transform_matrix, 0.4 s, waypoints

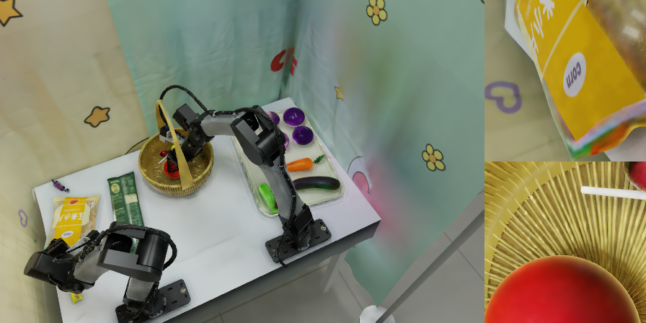R 404 14 48, 14 52 -84, 53 -75 -39, 78. L 238 418 81, 82 16 -55, -50 -26 -83, 60. Camera -417 143 1164, 54 -24 -81, -42 -91 -1
right matrix: 0.836 0.531 0.135 0.404 0.394 -0.754 0.525 0.014 0.381 -0.386 -0.840 0.048; gripper: 0.078
left matrix: 0.273 -0.499 0.822 0.238 -0.952 -0.263 0.157 0.418 0.138 -0.826 -0.547 0.081; gripper: 0.060

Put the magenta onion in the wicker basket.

right matrix: 0.762 0.631 0.145 0.377 0.546 -0.747 0.380 -0.066 0.348 -0.211 -0.913 0.128; gripper: 0.077
left matrix: 0.271 -0.499 0.823 0.238 -0.953 -0.262 0.155 0.418 0.139 -0.826 -0.546 0.081
